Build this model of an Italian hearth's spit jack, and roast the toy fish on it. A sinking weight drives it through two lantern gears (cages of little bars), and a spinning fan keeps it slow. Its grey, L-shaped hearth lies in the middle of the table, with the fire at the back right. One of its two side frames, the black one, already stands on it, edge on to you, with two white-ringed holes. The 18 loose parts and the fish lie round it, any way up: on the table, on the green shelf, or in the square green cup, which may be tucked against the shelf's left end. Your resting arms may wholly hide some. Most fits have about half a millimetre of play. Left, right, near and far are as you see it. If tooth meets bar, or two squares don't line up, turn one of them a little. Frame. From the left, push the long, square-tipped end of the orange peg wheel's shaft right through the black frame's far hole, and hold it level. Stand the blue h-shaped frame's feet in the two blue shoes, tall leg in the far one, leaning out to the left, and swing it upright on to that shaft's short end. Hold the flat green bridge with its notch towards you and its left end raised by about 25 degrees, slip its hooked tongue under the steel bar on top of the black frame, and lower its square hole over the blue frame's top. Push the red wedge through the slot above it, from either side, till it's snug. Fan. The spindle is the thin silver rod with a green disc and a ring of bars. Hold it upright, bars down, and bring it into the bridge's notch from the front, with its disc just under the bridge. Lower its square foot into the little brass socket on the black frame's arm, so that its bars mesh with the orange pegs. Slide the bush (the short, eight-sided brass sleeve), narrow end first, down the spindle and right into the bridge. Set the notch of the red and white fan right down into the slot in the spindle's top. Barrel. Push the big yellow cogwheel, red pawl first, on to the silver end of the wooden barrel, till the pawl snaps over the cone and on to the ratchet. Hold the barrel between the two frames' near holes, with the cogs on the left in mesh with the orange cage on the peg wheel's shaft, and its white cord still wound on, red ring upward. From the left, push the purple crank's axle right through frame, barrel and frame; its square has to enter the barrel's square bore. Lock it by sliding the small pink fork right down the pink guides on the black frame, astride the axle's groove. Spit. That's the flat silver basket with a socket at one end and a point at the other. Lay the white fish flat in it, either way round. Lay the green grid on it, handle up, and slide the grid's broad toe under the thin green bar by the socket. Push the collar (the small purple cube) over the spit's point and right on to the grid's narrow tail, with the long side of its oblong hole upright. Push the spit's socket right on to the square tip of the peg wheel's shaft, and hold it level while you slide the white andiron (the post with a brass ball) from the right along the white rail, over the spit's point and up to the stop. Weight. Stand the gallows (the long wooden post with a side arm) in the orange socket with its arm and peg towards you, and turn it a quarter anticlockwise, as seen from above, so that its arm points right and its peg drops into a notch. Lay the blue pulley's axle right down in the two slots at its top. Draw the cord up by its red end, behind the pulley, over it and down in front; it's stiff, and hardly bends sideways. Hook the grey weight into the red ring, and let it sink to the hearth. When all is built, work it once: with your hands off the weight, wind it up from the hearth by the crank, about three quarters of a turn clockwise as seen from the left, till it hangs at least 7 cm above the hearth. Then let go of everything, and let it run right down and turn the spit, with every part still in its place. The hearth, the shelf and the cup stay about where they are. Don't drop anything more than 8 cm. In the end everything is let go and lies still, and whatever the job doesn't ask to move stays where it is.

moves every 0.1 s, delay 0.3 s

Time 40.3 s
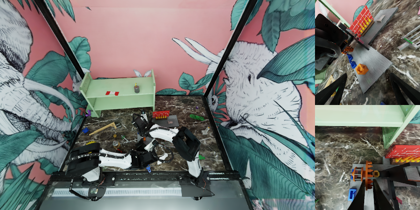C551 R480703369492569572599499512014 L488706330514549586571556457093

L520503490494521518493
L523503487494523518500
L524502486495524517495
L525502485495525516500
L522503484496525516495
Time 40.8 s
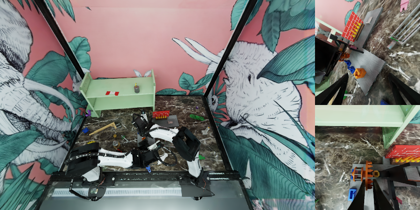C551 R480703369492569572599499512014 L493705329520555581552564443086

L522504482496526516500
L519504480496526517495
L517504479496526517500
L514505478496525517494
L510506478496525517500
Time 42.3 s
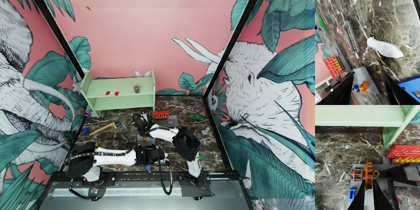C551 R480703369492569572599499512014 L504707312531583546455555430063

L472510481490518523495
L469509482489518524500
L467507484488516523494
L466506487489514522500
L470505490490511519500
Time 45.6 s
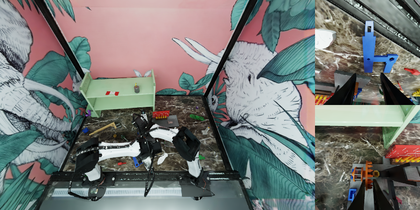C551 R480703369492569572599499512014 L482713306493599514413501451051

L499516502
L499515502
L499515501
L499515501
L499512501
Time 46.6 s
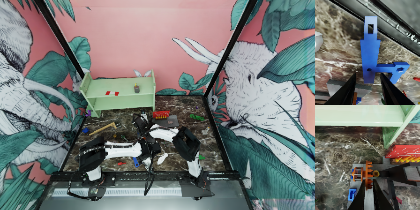C551 R480703369492569572599499512014 L482721307494599514412502452051

L498505499
L499503500
hold
hold
L500500500500500500460
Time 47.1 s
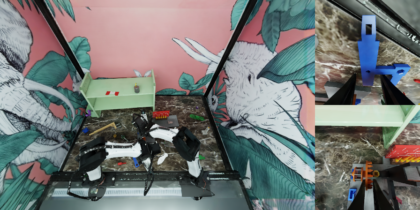C551 R480703369492569572599499512014 L482722307494599513412501452051

L500500500500500500460
L500500500500500500468
L499500500500500500476
L499500500500500500476
L500500500500500500476
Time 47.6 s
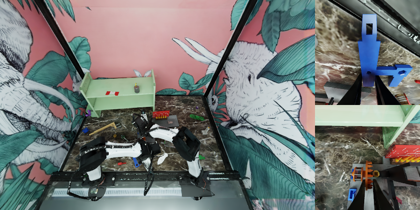C551 R480703369492569572599499512014 L482722307494599513413502451026

L499488500
L499477500
L499466500
L502468501
L502474501
L499484500
L498489500
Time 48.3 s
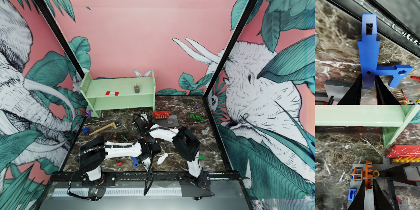C551 R480703369492569572599499512014 L481719307493599513413500452026

L501489500
L502489501
L503489501
L503491501
L502495501
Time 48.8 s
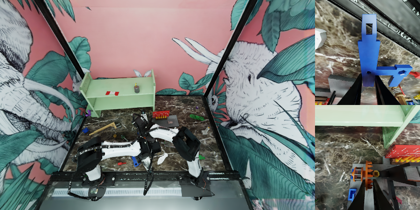C551 R480703369492569572599499512014 L481716307492599513413499451026

hold
hold
hold
hold
L495482489504505498490
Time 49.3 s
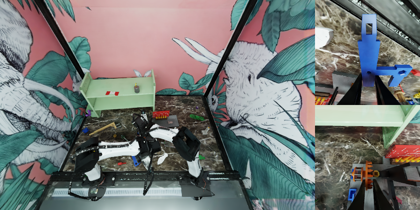C551 R480703369492569572599499512014 L481714307494599513413501451026

L489462479507510495490
L480444478513513493490
L470439481517514493490
L458447497520509497490
L450456511522505501490
L451469521520499504490
L454478525519496506490
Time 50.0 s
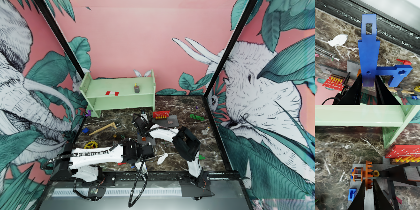C551 R480703369492569572599499512014 L478694300511596524409519464026

L458484527517494506490
L470492522513495506490
L470493523512492506490
L468494524512490506490
L463493527513488506490
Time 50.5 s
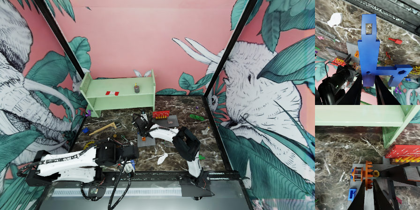C551 R480703369492569572599499512014 L460680306511589545410528468026

L459493527512485507490
L458494527512483508490
L465498523510485508490
L463500521509484508490
L460500520508481508490
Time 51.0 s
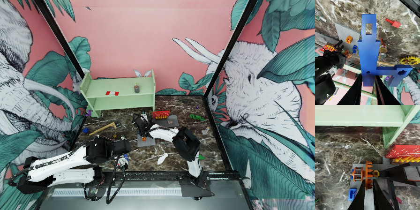C551 R480703369492569572599499512014 L448676313501584554414528458026

L469501516507485507490
L468502514506483507490
L466504514505481507490
L459506514504476507490
L458507511504474507490
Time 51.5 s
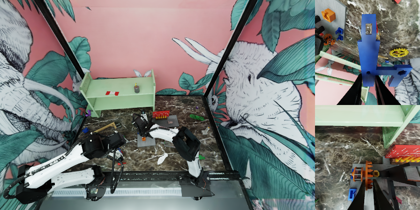C551 R480703369492569572599499512014 L434675320483580557423525442026

L461509508503475506490
L463510506502474505490
L465512504501474505490
L467513502501474504490
L469515499500475503490
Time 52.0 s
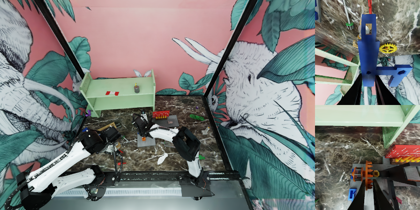C551 R480703369492569572599499512014 L419677323463579549443523421026

L470516497500474502490
L473517496500474501490
L476519495500474499490
L480520494501475498490
L482521494501475497490
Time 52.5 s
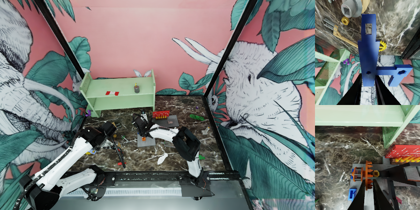C551 R480703369492569572599499512014 L405682322447579530476520405026

L485522494501475496490
L487523494502474495490
L489524494502474494490
L491524493503474494490
L493525493503474494490
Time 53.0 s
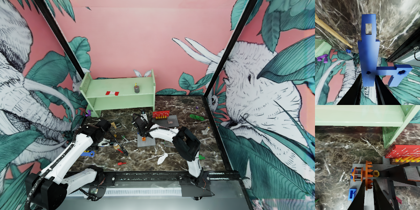C551 R480703369492569572599499512014 L398688318444582511509519402026

L495525493503474494490
L498526494503474493490
L499526494503474493490
L502526495504474493490
L503526495504474493490
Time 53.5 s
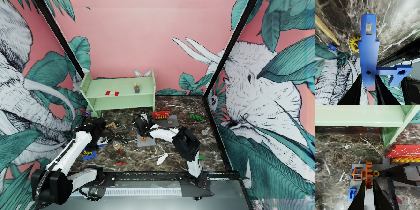C551 R480703369492569572599499512014 L394695315451587496542519411026

L505526496504473492490
L506526496504473492490
L509526497504473492490
L511526497505474491490
L513526498505473491490
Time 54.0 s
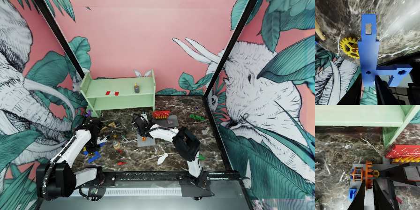C551 R480703369492569572599499512014 L395701313462592487567518428026

L514527499504473491490
L518527501504473490490
L519527502504474490490
L515521502503480492490
L512520502502485494490
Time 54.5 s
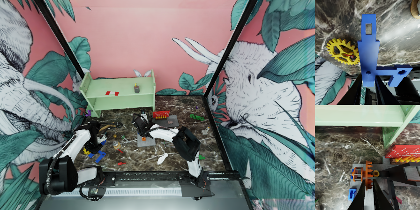C551 R480703369492569572599499512014 L399708313478596483588512453026

L510519501501488496490
L509519499500490496490
L509517499500491497490
L508516499500492497490
L507516499499493497490
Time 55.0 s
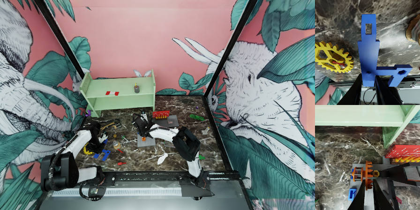C551 R480703369492569572599499512014 L403714314490598485596506472026

L507516498499494497490
L507515498499495498490
L505512497499496499490
L503510497498497499490
L502508496498497500490
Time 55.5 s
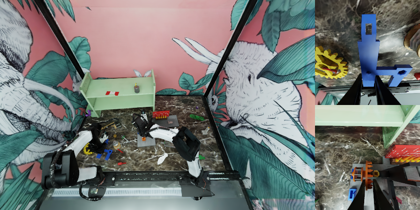C551 R480703369492569572599499512014 L406718315495599486598502480026

L502508495497498500490
L502508495497499500490
L501508495497499500490
L501506496
L501504498
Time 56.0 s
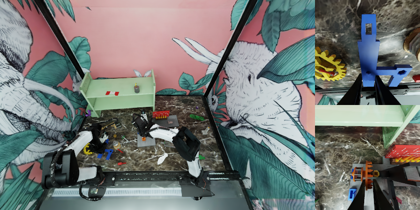C551 R480703369492569572599499512014 L406718315496599487598501483026

hold
hold
L500502499
L500504499
L500506499
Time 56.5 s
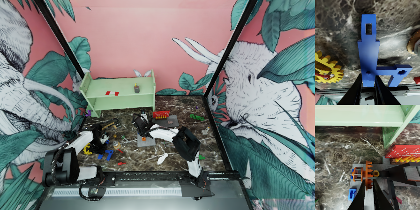C551 R480703369492569572599499512014 L406720314496599485599501484026

L500507500
L500506501
L500506502
L499506502
L500508501
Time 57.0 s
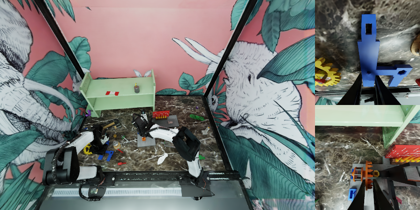C551 R480703369492569572599499512014 L406722314496599484599501483026

L500500500
hold
L500499500
L500498500
L500497500
L500497500
L500497500500500500514
L500497500500500500512
L500497500500500500510
L500497500
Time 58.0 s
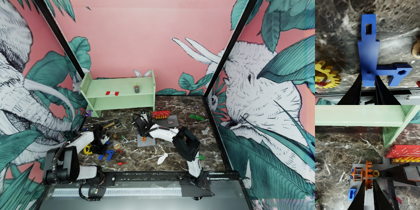C551 R480703369492569572599499512014 L406723315496599485599501483026

L500498500
L500498501
L500488501
L499477502
L499463503
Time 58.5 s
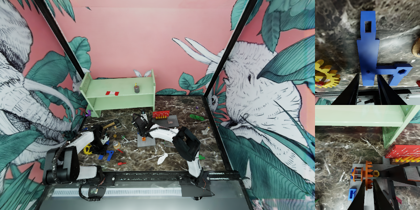C551 R480703369492569572599499512014 L406722314496599484599501483037

L500456502498500500500
L502455511492500501505
L504457521486500501505
L506474529483499502506
L506490527482498502500
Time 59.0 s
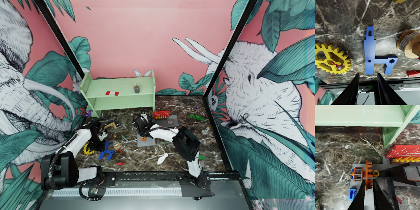C551 R480703369492569572599499512014 L406710318496599488599502483038

L506500519483498503500
L503502510487498503500
L501507504491499503500
L499512499493499502500
L499516498493500502500
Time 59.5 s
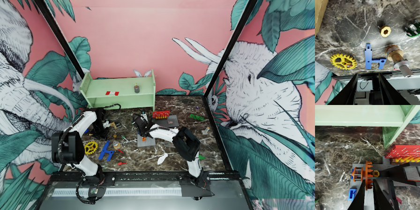C551 R480703369492569572599499512014 L409702333495596473599500483044

L499516500494500502500
L499515501496500502500
L498514503497500502500
L498513503498500502500
L498514503498500502500
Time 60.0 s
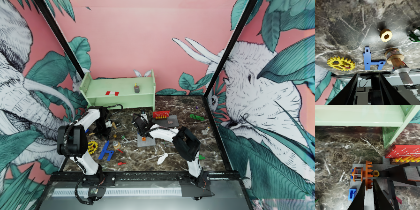C551 R480703369492569572599499512014 L410706334495594465599499484044

L498514503498501503500
L498512502498501502500
L497509501
L497507500
L497506500
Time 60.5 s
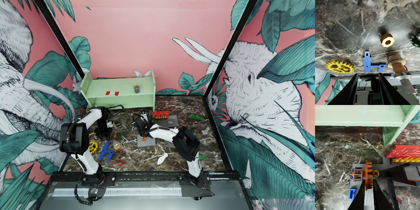C551 R480703369492569572599499512014 L411709335494593464599500484044

L497505500
L497505499
L497505499
L497503499
L498502499
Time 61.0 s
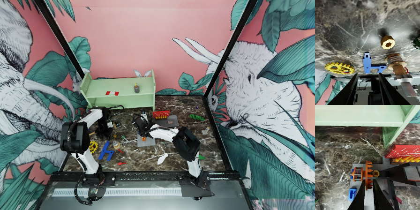C551 R480703369492569572599499512014 L411710335494593463599500484044

L499501498
L500501498
L500501498
L500501498
hold
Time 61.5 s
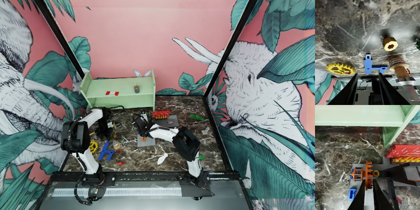C551 R480703369492569572599499512014 L410711335493593463599501483044

hold
L499509496500499500500
L498517493
L497520492
L497516497
L497513500
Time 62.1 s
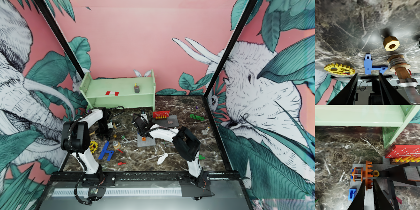C551 R480703369492569572599499512014 L410712334493592462599501483044

L497512500
L498511499
L498509500
L498508500501499500500
L497508500
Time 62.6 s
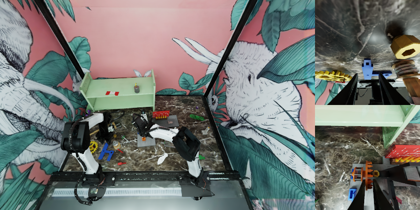C551 R480703369492569572599499512014 L410719331493592461599501483044

L497509498
L497506499
L498503500
L498501502
L499500502
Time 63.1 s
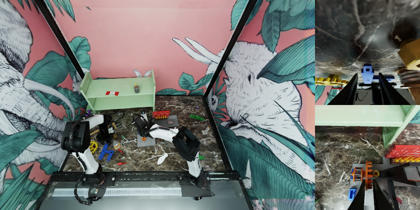C551 R480703369492569572599499512014 L409722330493592461599501484044

L499500501
hold
hold
L499500500500500500460
L499500500500500500460
L500500500500500500476
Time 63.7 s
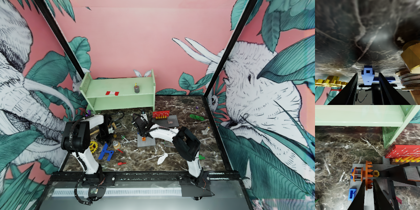C551 R480703369492569572599499512014 L409722330493592462599501484044

L500500500500500500476
L500500500500500500476
L500489500
L500477500
L500466500
L500458499
L500465496
L500475493
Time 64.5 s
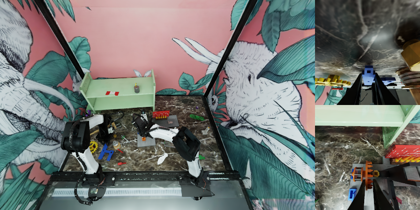C551 R480703369492569572599499512014 L409721330493592461599501485026

L500485492
L500489494
L500490496
L500490497
L500491498
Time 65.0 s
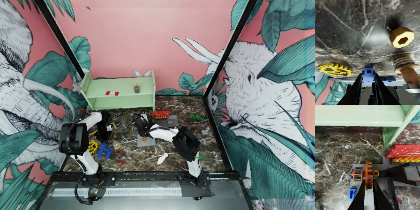C551 R480703369492569572599499512014 L409714330493592462599501485026

L500493500
L500496500
hold
hold
hold
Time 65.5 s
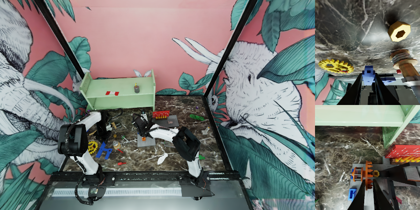C551 R480703369492569572599499512014 L409711330493592462599501485026

hold
L491499509507501497490
L482497518513502494490
L471491519516503497490
L466488518516504500490
L464486516515505503490
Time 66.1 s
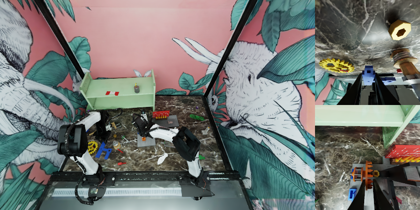C551 R480703369492569572599499512014 L407711330494593463599500485026

L456479514516505506490
L448472513518504509490
L448463513521504510490
L452457515523505510490
L467459522525508507490
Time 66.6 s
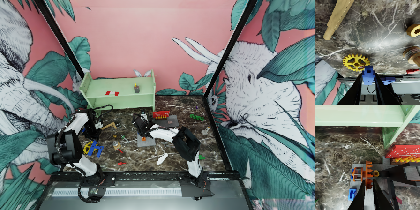C551 R480703369492569572599499512014 L393704332494598479599503486026

L480462528526510505490
L497469537526513500490
L508472543527514497490
L516474549528515494490
L521475551528515492490
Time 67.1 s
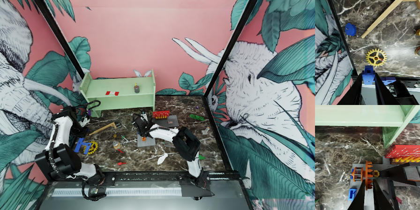C551 R480703369492569572599499512014 L379688334484599504598516485026

L527475553528517490490
L531475553527518489490
L536475553527519488490
L539474552527519488490
L542474550526519487490
